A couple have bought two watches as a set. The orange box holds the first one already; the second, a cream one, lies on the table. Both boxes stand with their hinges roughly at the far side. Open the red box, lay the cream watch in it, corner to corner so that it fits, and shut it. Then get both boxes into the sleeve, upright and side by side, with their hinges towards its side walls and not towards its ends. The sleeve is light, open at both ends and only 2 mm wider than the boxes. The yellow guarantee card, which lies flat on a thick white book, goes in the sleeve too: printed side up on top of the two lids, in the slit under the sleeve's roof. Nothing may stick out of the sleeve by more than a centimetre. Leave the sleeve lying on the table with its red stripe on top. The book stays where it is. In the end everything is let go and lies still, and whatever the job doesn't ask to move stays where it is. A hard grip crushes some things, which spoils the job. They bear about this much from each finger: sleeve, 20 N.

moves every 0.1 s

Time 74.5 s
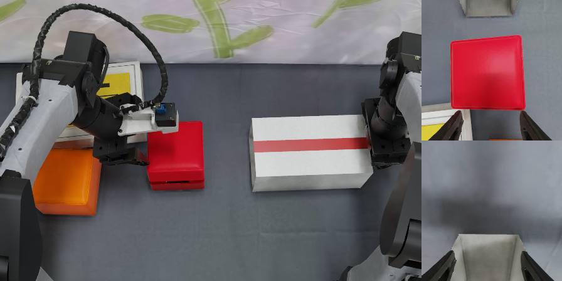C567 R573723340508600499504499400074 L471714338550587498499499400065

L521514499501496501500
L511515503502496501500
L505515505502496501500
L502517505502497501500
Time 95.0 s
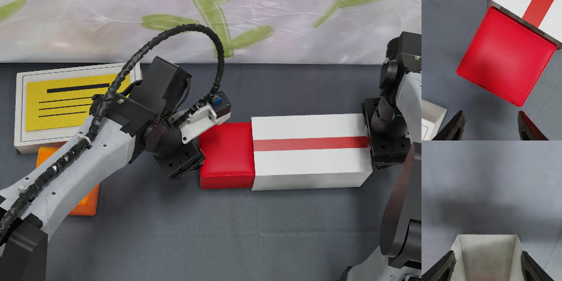C567 R573723340508600499504499400075 L489715336535592516548497412060

L507495501503533491504
L508493499503530491500
L508492497502527491500
L507492495501525491500
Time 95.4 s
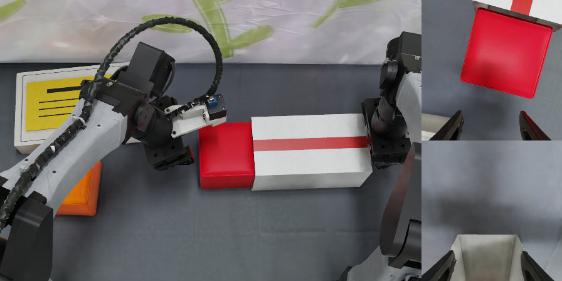C567 R573723340508600499504499400075 L487715339541591510525499403064

L507493496500523492500
L506493495500523492500
L508493493499519492500
L509493491499513492500
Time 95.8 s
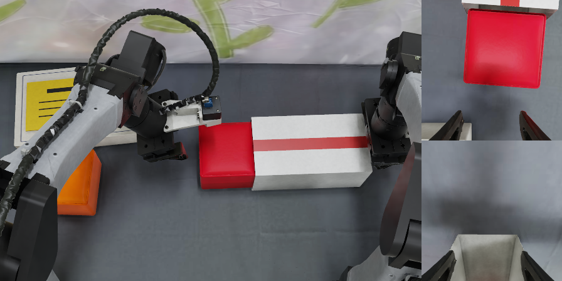C567 R573723340508600499504499400075 L486716341543590505510501401064

L511493489498509493500
L511493490498506493500
L511493491497505493500
L511493491497504493500
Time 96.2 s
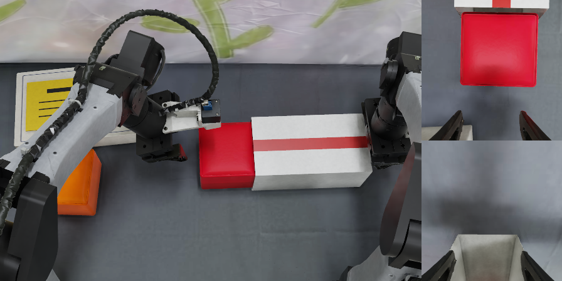C567 R573723340508600499504499400075 L486715340545589503505501400064

L509494492497503494500
L507495495498502496500
L505496497499501497500
L503497499
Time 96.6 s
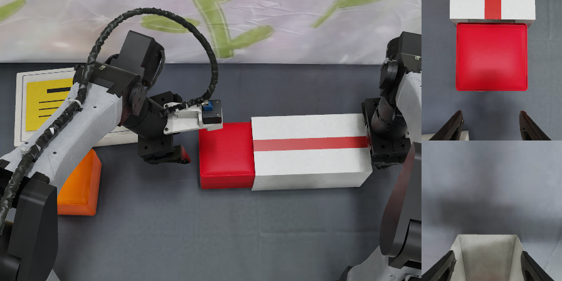C567 R573723340508600499504499400075 L488714339549587500503498400064

L502498500
L501499500
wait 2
L499511500
L499522500
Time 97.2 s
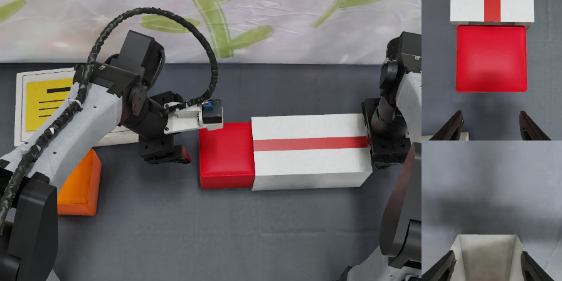C567 R573723340508600499504499400075 L488714339550587500503499400064

L499536499
L499544498
L499538500
L504531502
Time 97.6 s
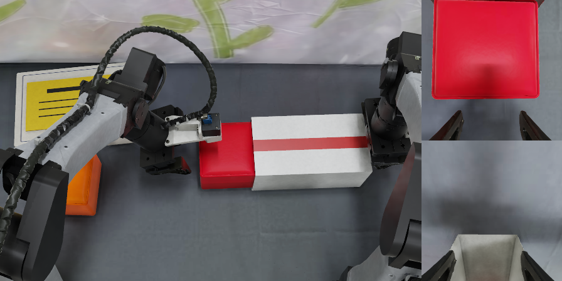C567 R573723340508600499504499400075 L488724337549587498503497400064

L507525504
L507522502
L508519500
L509515500
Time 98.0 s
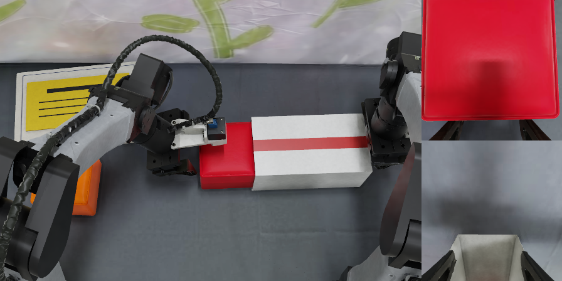C567 R573723340508600499504499400075 L490728338550586500501499400064

L508511499
L507510499
L508509499
L508509499
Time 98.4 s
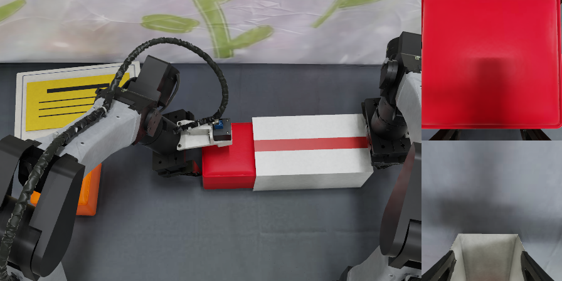C567 R573723340508600499504499400075 L493729338550587500502499400064

L509508500
L510507501
L509506502
L507505503
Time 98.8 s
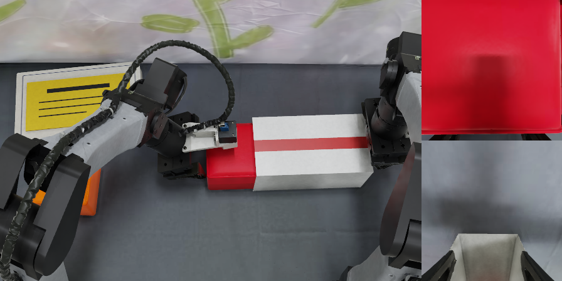C567 R573723340508600499504499400075 L495730337549587499502498400064

L505504504
L504504504
L504504504
L503504503
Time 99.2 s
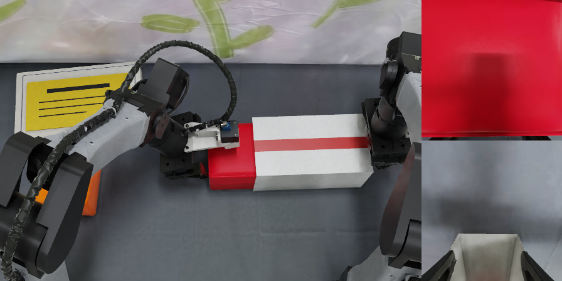C567 R573723340508600499504499400075 L495731338549587499502498400064

L502502503
L501501502
hold
hold
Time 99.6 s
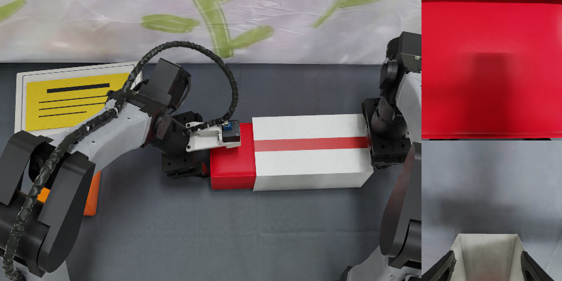C567 R573723340508600499504499400075 L496731338550587500503498400064

hold
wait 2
L507501500
L516501499
L524501500500500498500
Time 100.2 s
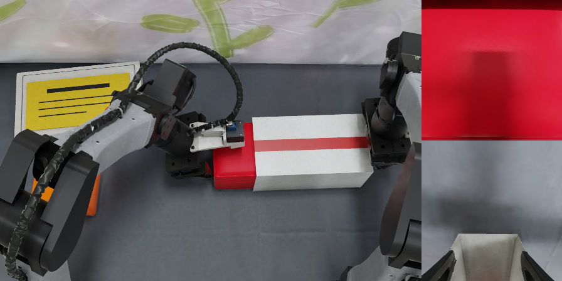C567 R573723340508600499504499400075 L499732338549587500502499400064

L528500500500500495500
L528500501500499492500
L530500502500499490500
L523498502500499491500
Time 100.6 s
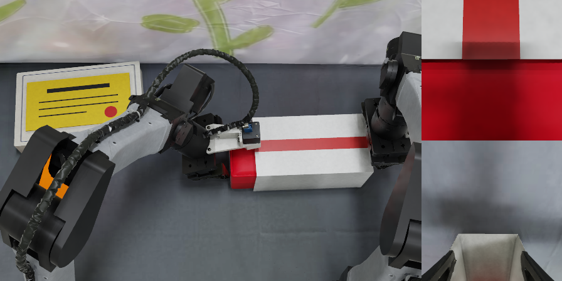C567 R573723340508600499504499400075 L505733339552586501503500400064

L523497501499500491500
L522497500499500491500
L522498499499501491500
L518497499499501493500
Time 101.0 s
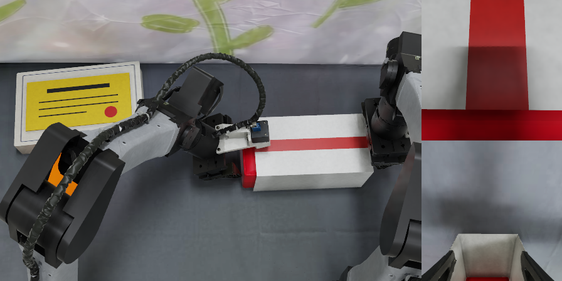C567 R573723340508600499504499400075 L511734339557582502504500400064

L516496498499501493500
L514496498499501494500
L515496498499501494500
L515497498499501495500
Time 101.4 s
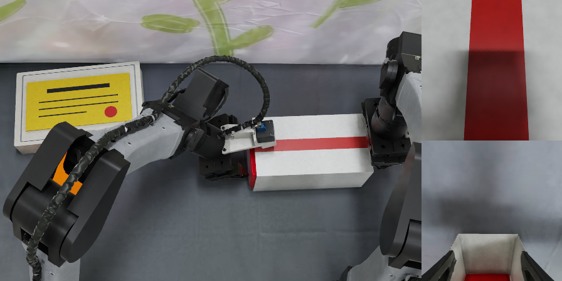C567 R573723340508600499504499400075 L514734339560580502504500400064

L515497498499502495500
L514497499499502495500
L511496499499501495500
L508496499499501496500
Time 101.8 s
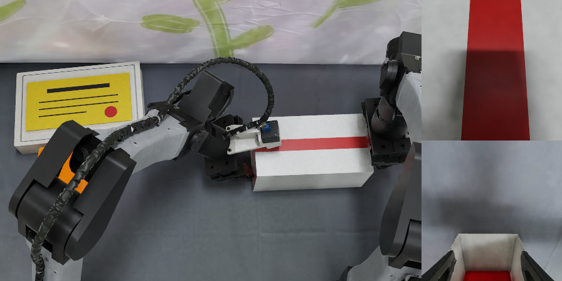C567 R573723340508600499504499400075 L517734339561579502504499400064

L506495499499501496500
L505496499500501497500
L505496499500502497500
L504496499500502497500
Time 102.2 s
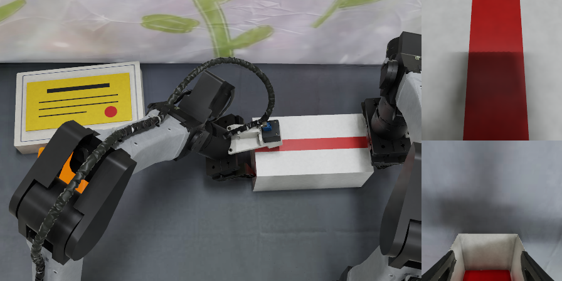C567 R573723340508600499504499400075 L517734339562579502504499400064

L504497499
L503497499
L502498499
hold
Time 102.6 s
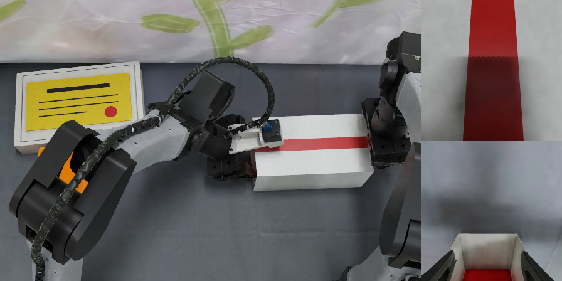C567 R573723340508600499504499400075 L518733339563577501503499400064

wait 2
L487497500
L474494500
L465481498500500505500
L458469497499499511500
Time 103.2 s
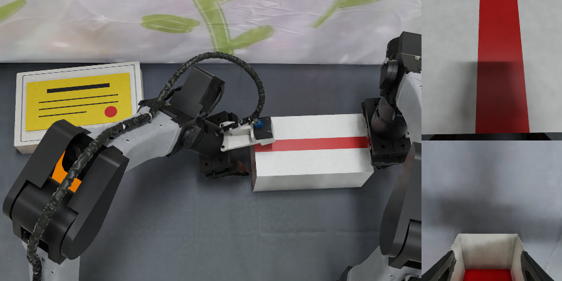C567 R573723340508600499504499400075 L514731340564577500503498400064

L452457493499500517500
L446454493500501522500
L437470490498501522500
L431489485496501520500
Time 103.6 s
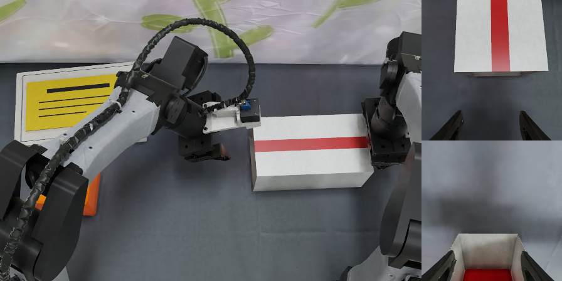C567 R573723340508600499504499400075 L503717341555583502502501400064

L430503480494501518500
L446505481495501514500
L449503481496502512500
L448501482496503512500
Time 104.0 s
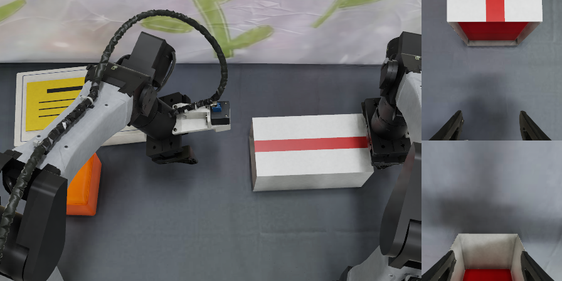C567 R573723340508600499504499400075 L489717339548588499501498400064

L440500482496502512500
L450500483496502511500
L451500480496503511500
L450500479496504511500
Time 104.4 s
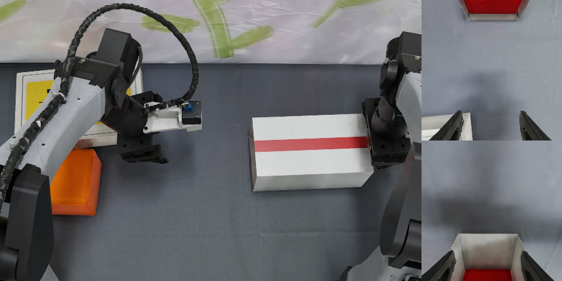C567 R573723340508600499504499400075 L477716339544590498501497400064

L443499478495503511500
L452499479495502510500
L453499477495503510500
L452499476494504511500
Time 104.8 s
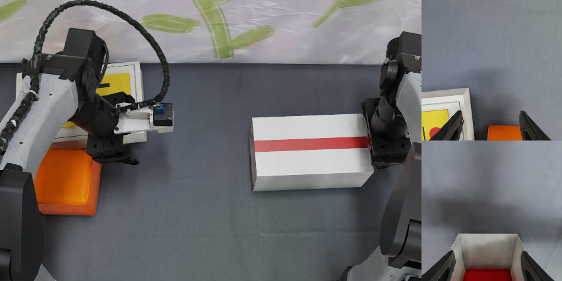C567 R573723340508600499504499400075 L465716338539592497501497400064

L446498476494504511500
L454497478494503510500
L455495478494504510500
L454494478494505510500
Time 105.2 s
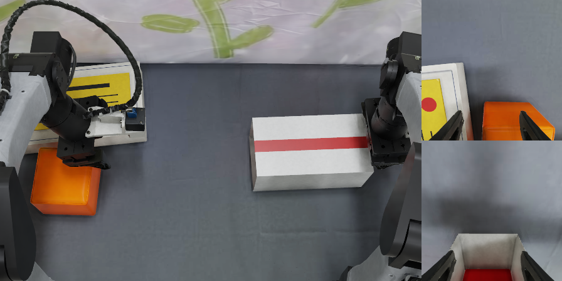C567 R573723340508600499504499400075 L452716337534594495500495400064

L447493478494505510500
L456495478494504509500
L458496477493505509500
L457496476492505509500
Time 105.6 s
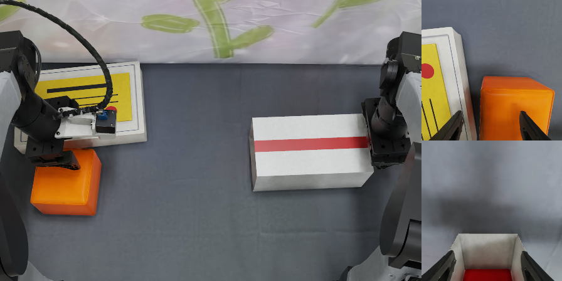C567 R573723340508600499504499400075 L441715336530595496500496400064

L452495476491504509500
L458497476491504509500
L465500475489504508500
L471500474489505507500
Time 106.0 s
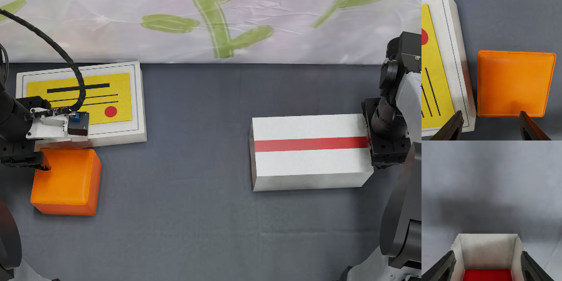C567 R573723340508600499504499400075 L428713335524597496499496400064

L473499476489504506500
L474499476490503505500
L479499476490503504500
L482499476490502504500
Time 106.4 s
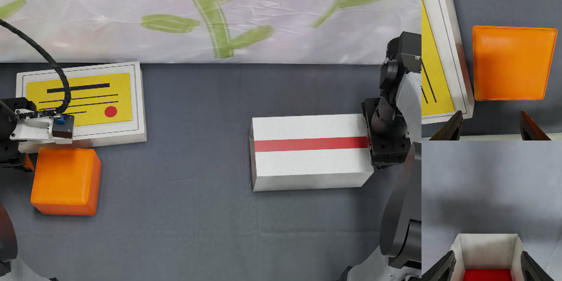C567 R573723340508600499504499400075 L422713334521598495497495400064

L485499477490502504500
L486499478490502504500
L486499478490502503500
L486499477490501503500
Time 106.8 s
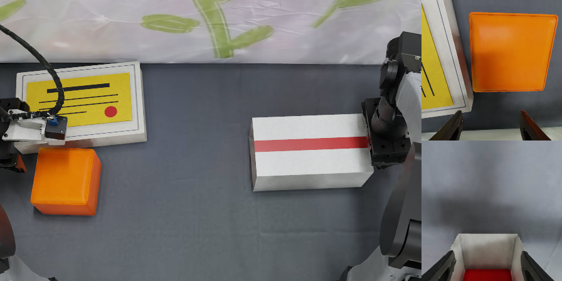C567 R573723340508600499504499400075 L419713334519598494496495400064

L488499477490501503500
L492499477490501502500
L494499478490501502500
L495500479490501502500
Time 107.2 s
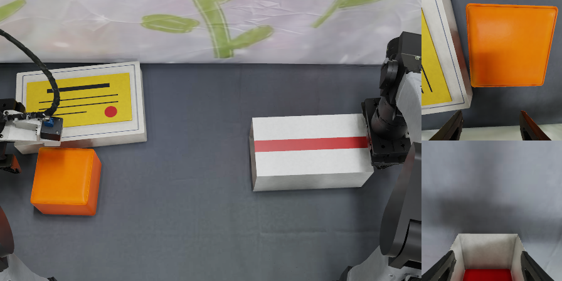C567 R573723340508600499504499400075 L417713334518598494496494400064

L496500479490500502500
L496499479490500502500
L497499481492500501500
L498499485494500500500
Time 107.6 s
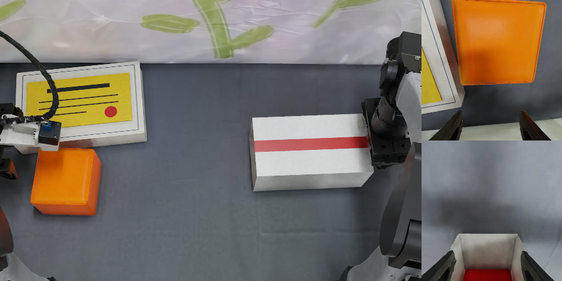C567 R573723340508600499504499400075 L416713330517598488496489401064

L500500490496500500500
L501500494
L502500497
L502501499
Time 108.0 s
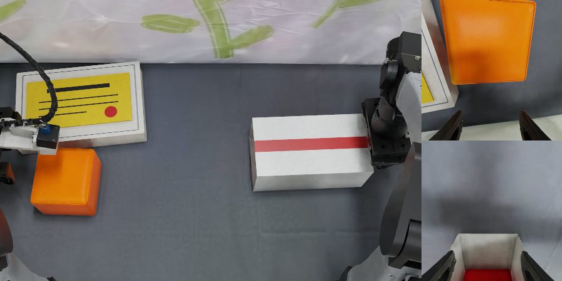C567 R573723340508600499504499400075 L416713328517598485496486401064

hold
hold
hold
hold
hold
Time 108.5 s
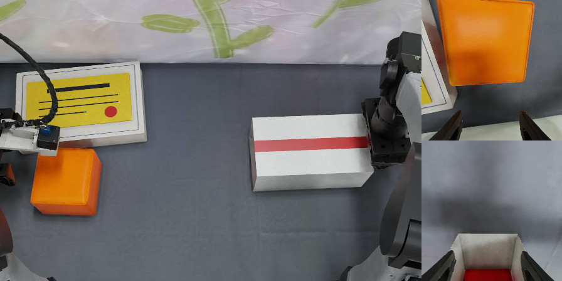C567 R573723340508600499504499400075 L416713328517597485496485401064

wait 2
L498512501
L497525499
L499536499
L499539502
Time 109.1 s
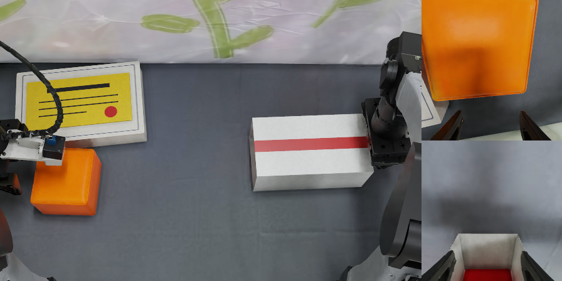C567 R573723340508600499504499400075 L417719326518597483496483402064

L504530506503499500500
L509520507504497500500
L516513506505493499500
L522511504505488497500
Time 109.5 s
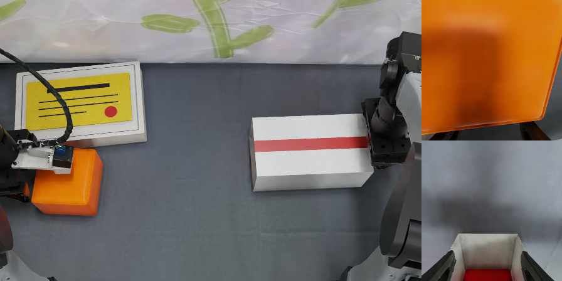C567 R573723340508600499504499400075 L418727325517597483498484401064

L530509502505485495500
L535508503506483493500
L540507507507483491500
L544506510508483490500
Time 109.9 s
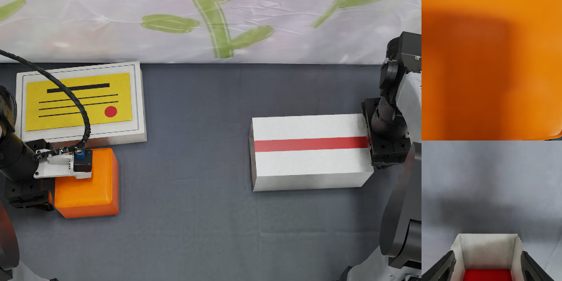C567 R573723340508600499504499400075 L428731322523597488511485402064

L548501515509485490500
L550499517509486489500
L551496520509489489500
L550495522509490489500
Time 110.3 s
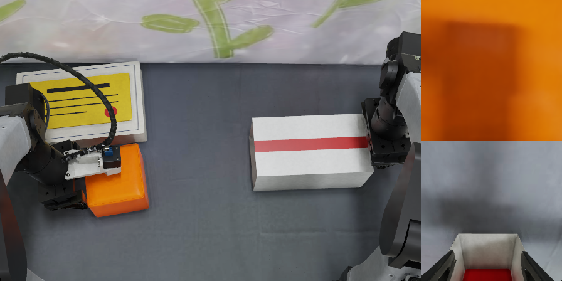C567 R573723340508600499504499400075 L443733324530595494518489402064

L550495523509492488500
L550494524509493488500
L550494524510493488500
L551493525510494488500
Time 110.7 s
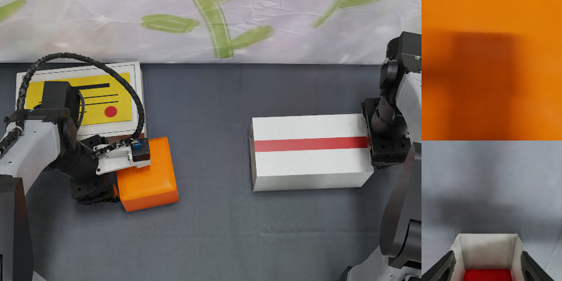C567 R573723340508600499504499400075 L456733327536593500520492402064

L551493525510496487500
L549492526510497487500
L537492523508497488500
L533494523507501490500
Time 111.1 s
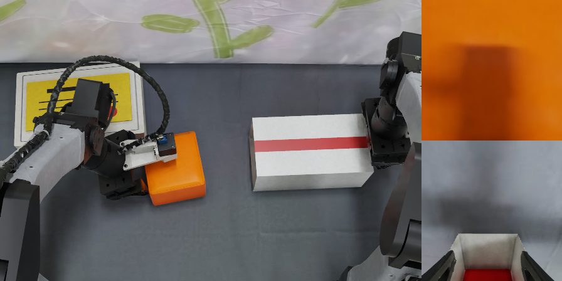C567 R573723340508600499504499400075 L468733331542590505520496402064

L530496521505505491500
L528495521505506493500
L527492522505509493500
L524491522505511493500
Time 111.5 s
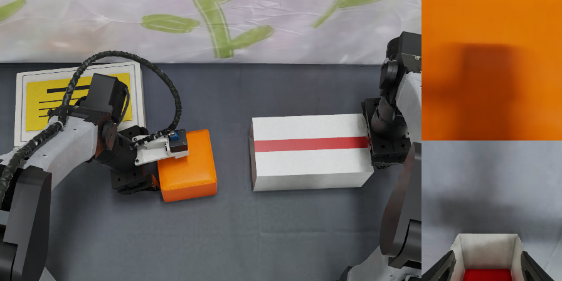C567 R573723340508600499504499400075 L473733333545589502514495401064

L521492520505510494500
L519493515505508495500
L519493510504506495500
L519493510504505495500
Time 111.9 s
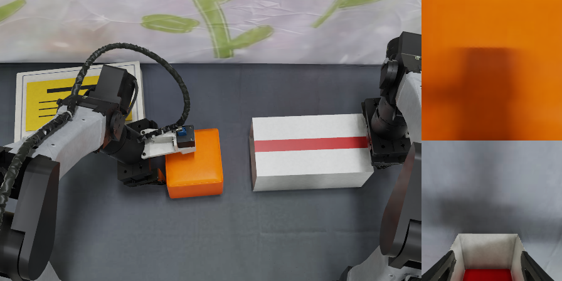C567 R573723340508600499504499400075 L477733335546589500508496400064

L519494510504505495500
L519495510503504495500
L517495510503504495500
L515495510503503496500
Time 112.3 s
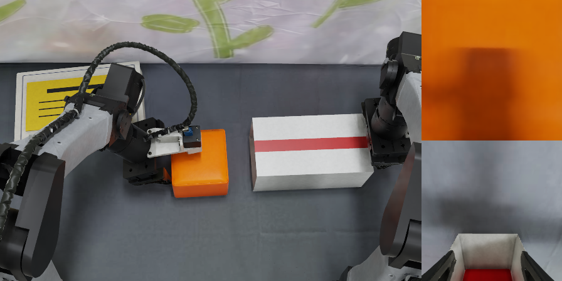C567 R573723340508600499504499400075 L479733336546589499505496400064

L512495510503502496500
L511495509503502496500
L510495509503501496500
L510495509503501496500
